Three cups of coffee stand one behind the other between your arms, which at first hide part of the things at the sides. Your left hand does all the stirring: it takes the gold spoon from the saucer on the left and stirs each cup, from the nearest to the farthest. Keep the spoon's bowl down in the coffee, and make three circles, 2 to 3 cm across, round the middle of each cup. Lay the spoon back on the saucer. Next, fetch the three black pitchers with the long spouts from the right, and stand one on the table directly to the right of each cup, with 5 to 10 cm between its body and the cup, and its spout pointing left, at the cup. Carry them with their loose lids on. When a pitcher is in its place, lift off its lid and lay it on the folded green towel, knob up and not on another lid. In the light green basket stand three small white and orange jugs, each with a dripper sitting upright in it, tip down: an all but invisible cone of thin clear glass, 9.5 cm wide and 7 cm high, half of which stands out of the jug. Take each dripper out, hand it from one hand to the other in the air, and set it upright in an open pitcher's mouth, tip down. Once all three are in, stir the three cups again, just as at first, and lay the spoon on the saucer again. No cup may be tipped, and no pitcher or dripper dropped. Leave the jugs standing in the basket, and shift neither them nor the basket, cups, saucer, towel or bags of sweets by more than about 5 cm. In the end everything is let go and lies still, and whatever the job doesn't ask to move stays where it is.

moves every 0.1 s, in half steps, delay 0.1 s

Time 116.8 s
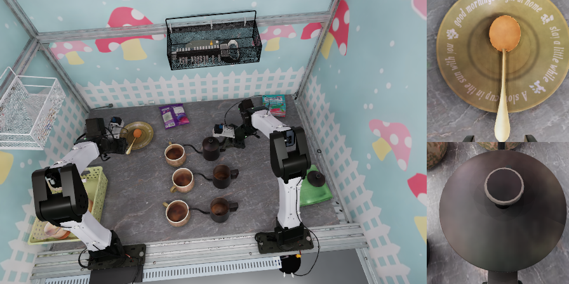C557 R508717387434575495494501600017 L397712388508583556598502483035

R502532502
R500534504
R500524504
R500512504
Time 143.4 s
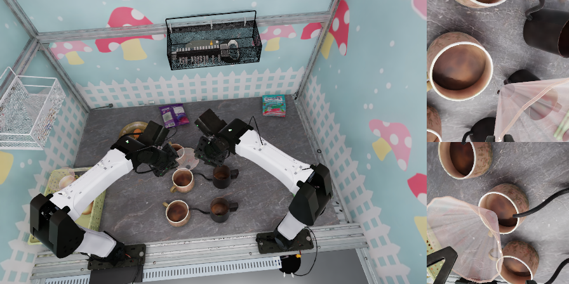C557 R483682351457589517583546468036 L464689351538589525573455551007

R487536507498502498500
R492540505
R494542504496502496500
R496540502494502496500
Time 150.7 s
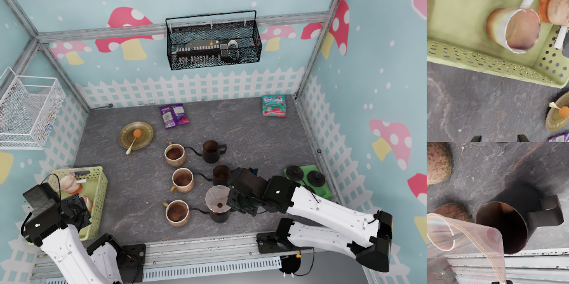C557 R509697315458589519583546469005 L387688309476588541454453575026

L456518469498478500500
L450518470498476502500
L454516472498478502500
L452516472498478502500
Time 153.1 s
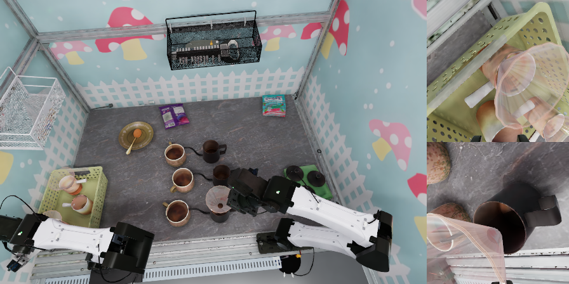C557 R509697315458589519583546469005 L365696296460588526426453548026

hold
hold
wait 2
R498512498504500500496 L492516501
R496522496508500503496 L481532507
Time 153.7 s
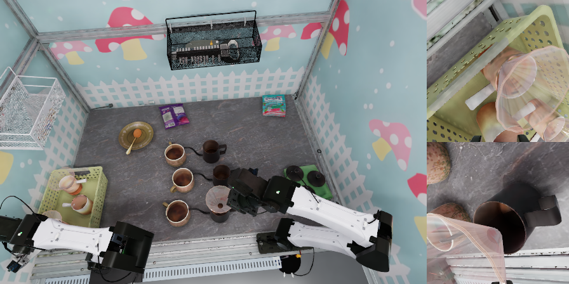C557 R509697315458589519583546469005 L364697296460588525426453547026

R494540498508502503496 L475550510
R492546505508504505496 L467552516
R489544513508504507496 L467540518502502506500
R487540515506504506496 L469526516501502508500
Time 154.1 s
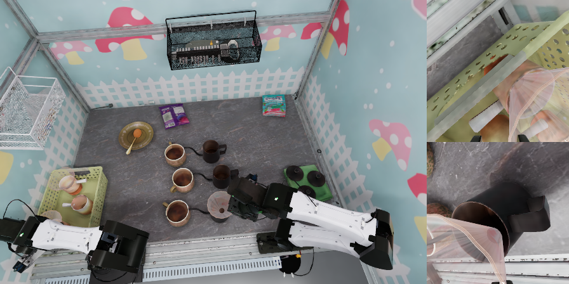C557 R511706313460589520584545470005 L362707297464590524423456547026

R485526513505502508496 L475508512501502510491
R487522511504502506496 L483500509501502508491
R489510509504502504496 L489494507502502506486
R491504507 L496496506500502504491
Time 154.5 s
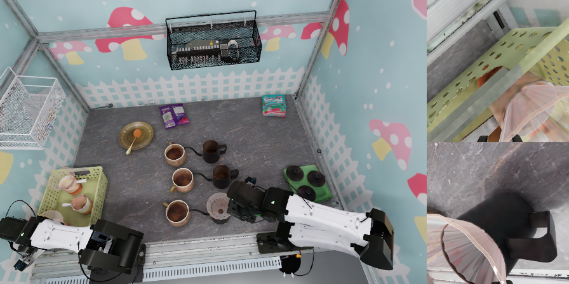C557 R509711314458588521583547471005 L359709297462589524424454547012

R496502506 L500498504
R496502506 L502500504
R498500506
R498502506
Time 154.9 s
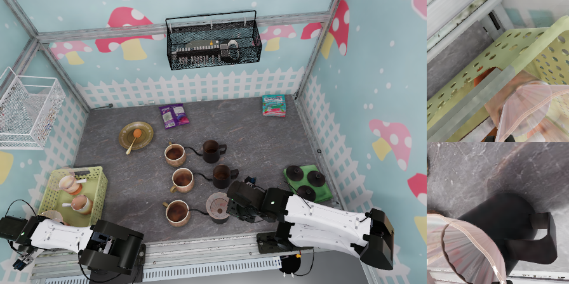C557 R509711314457588522583548471005 L358708298461589524425454547008

R498500504 L502500502500500498491
R498500504 L502500502502500498491
L506502500500500496493
L508504499500500496494
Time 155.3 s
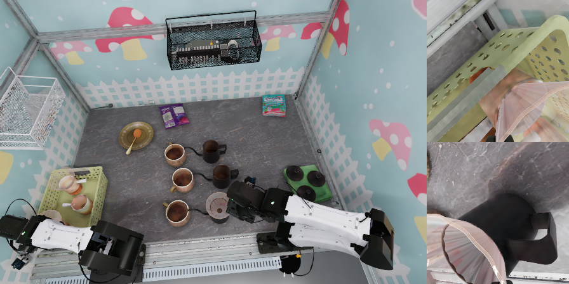C557 R509711314457587522583548471005 L358708298459588525426452547007

L508504499500500496494
R500498502500500502520 L506504498
R500498502500500502520 L506504498
R500500500500500500515 L506504500
R504504498 L508504501
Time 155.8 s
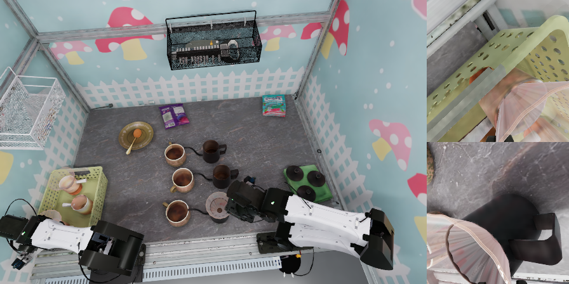C557 R508710315456587523582549471024 L358708298459588525426452547007

R504504498 L506504500
R504502498 L506504500
R513488493 L504484500500502500494
R519472489 L504464500502500506494
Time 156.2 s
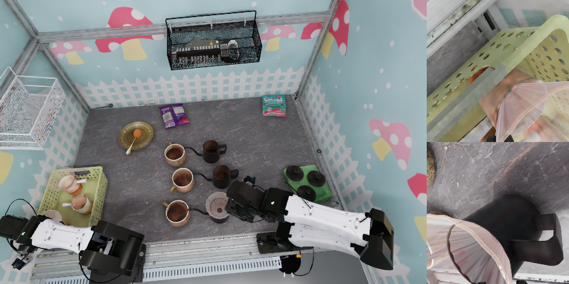C557 R508710315456587523582549471024 L358708298459588525426452547007

R527458488 L502442500503500510494
R527442488 L492422501505500518494
R523446488 L482420505504500522494
R523460488 L473424506504500524494
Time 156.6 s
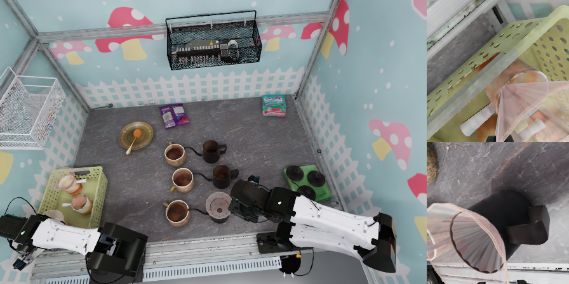C557 R511705313456586523582550471024 L362704298461589524425454548007

R517476491 L473444506504500522494
R510488495 L474456504504500520494
R504488496 L471460506504500520494
R502486498 L469460506504500520494
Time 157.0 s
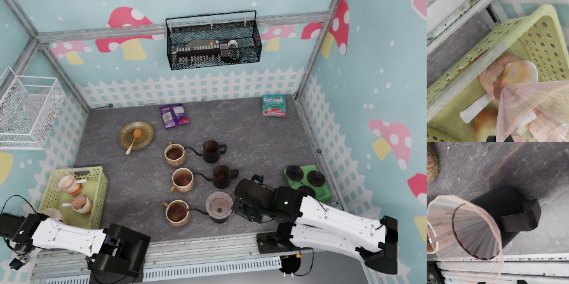C557 R514702312457587523583548470024 L362700297460588525425453547007

R500486500 L467460506504500520494
R498484500 L467460508504500520494
R496486502 L467462506504500520494
R498490500 L473472506503500516494
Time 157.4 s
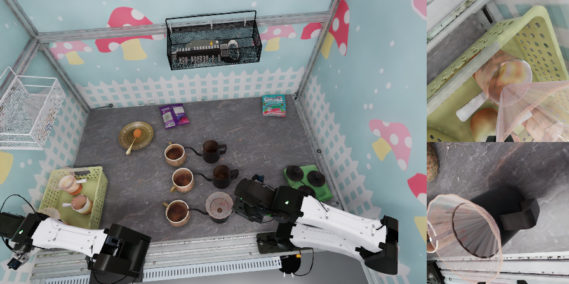C557 R514701312457587523582548471024 L361698298457587525427451547007

L482484503501500510494
L490494501
L496498500
hold
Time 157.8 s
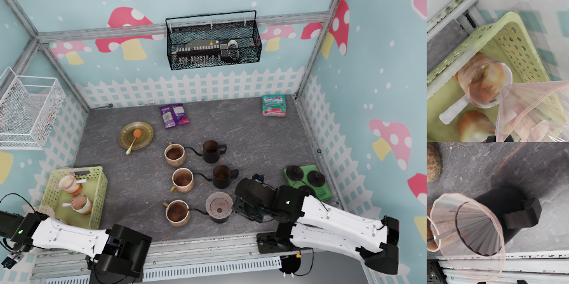C557 R514701312457587523582549471024 L359695298452584526430446547007

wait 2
L515490511500508500494
L530480522498516498494
L553480536498528498494
L573486546496538496494
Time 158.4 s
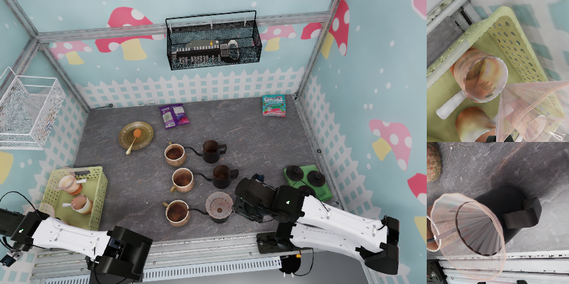C557 R514701312457587523582549470024 L361692301452583530435444551007

L573500538495534492494
L576508536493534489494
L578508536493534491494
L568510529493528491494
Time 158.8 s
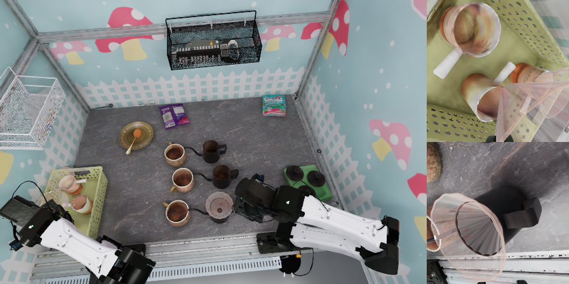C557 R514701312457587523582549470024 L372690310460583540448444565007

L568508527492528493494
L568508527490528493494
L558506522492524495494
L560504525492524495494
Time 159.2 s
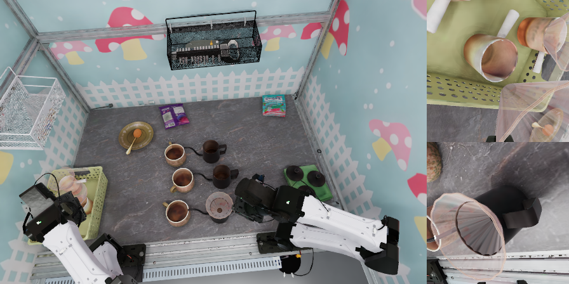C557 R514701312457587523582549470024 L384690317472584547463446576007

L560504525492524495494
L554504522492522497494
L554506524492522497494
L556508526490524497494
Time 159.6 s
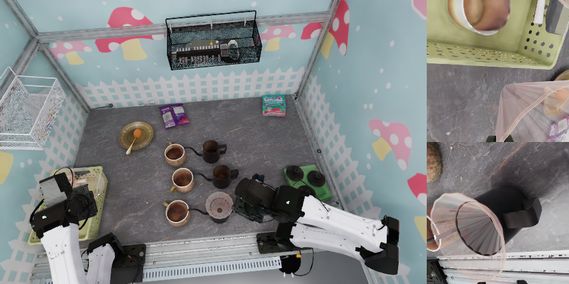C557 R514701312457587523582549471024 L393690322481584550475447581007

L548506524490522499494
L552504530492524499494
L552502534494524502494
L548502532496522502494
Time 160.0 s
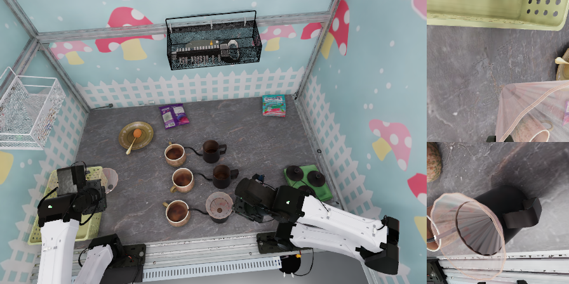C557 R514701312457587523582549471024 L403690327492587549489450586007

R493494514 L551500536498524502494
R484488527 L555500540498526502494
R482488531 L551498538498526502494
R471484544 L555500540498528502494
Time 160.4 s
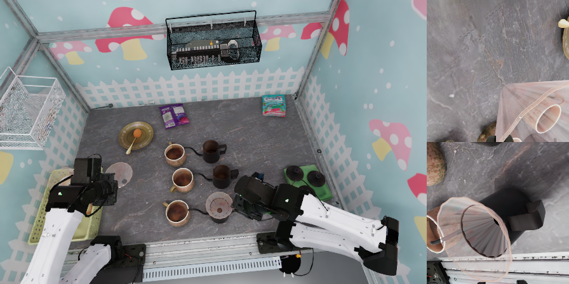C557 R513699314457587524582549469024 L413690333502588548504452588007

R464478553498494500500 L557500538500530502494
R459472561498494500500 L559498537500530502494
R455470563498490502500 L563496539500534500494
R455472563498490502500 L563498539500534500494
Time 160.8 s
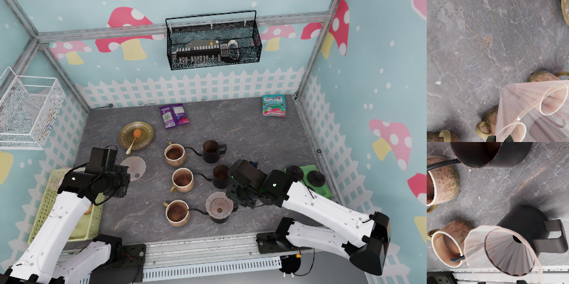C557 R507695325460589523582546467024 L423690340509589545519454587007

R455470565498490502500 L567500539498538500494
R455470569498490502507 L571502537498540500494
R455472569496490502507 L571500537498540500494
R459476567496492502500 L572502535500540500494
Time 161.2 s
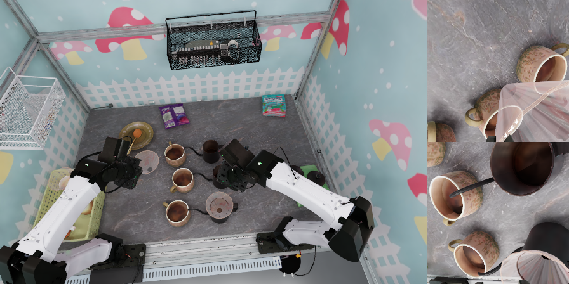C557 R501690336459588522582546468028 L432690346517589542532454583007

R461478565494492500500 L576502536500542500494
R463480561492492499500 L578502536498544502494
R468484558492492497500 L574502534498542502494
R472488552492494497500 L576502534498542500494
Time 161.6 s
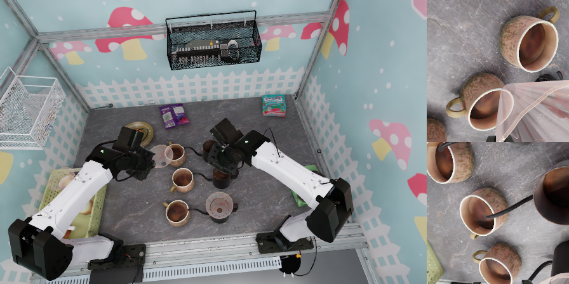C557 R492684350458588522582547468030 L445689354526589537549455574007

R477492544492494497500 L572504529498542500494
R481496539490494497500 L568506527498540500494
R484502531490494497500 L561506521498536500494
R488506523490494495500 L549508512496532502494
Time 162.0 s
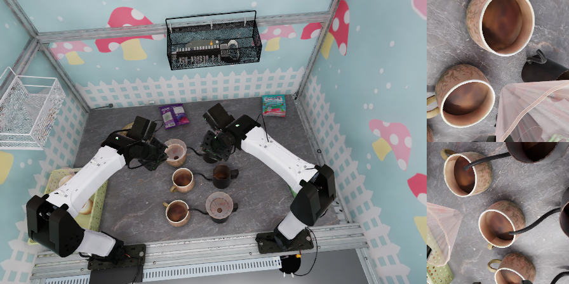C557 R488681359458588521582547469030 L455689360533589532561454564007

R491510515490496495500 L542506507496526502494
R495512512492496497500 L532508502496522502494
R497512510492496497500 L524512496494518504494
R499516508492496497500 L519514491494516504494
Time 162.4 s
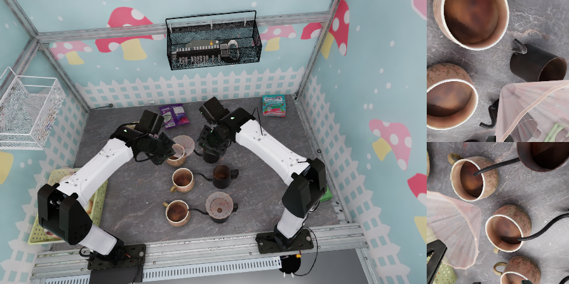C557 R486680361458589520583546469030 L460688364536588530567453558007

R497516508492496497500 L519514491492516503494
R498520506492498497500 L519514491492516503494
R496520506494498498500 L519514493492516503494
R496520506494498500500 L519516491492514503494
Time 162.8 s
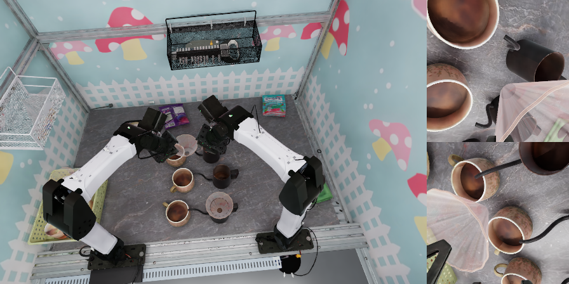C557 R485680362458589519583546469030 L463688365538588529569453555007

R498518504494498500500 L513516487492512503494
R500514506 L509516485492508503494
R498514504 L505514484494508504494
R498512504 L503514484494506504494
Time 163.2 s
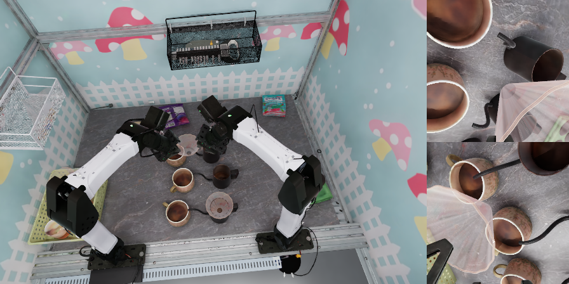C557 R485681363459589519584545469030 L464688366538588527571453553007

R500512502 L503514484494506504494
R500512502 L503514484494506504494
R500506502 L503512486494504502494
L501510490494502502494
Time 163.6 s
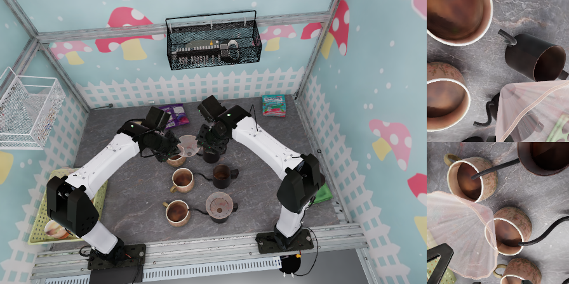C557 R485682363459589517584545468030 L465689365538589526572454552007

L498508494
L498506496
hold
hold
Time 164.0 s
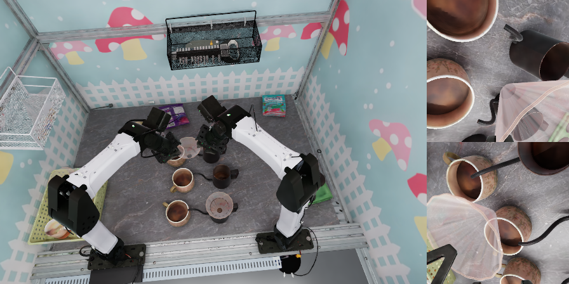C557 R484683363458589516584545469030 L465690364538590524573455552007

hold
R494514506
R487528509
R487530509
R485536507498500500500
R488538505
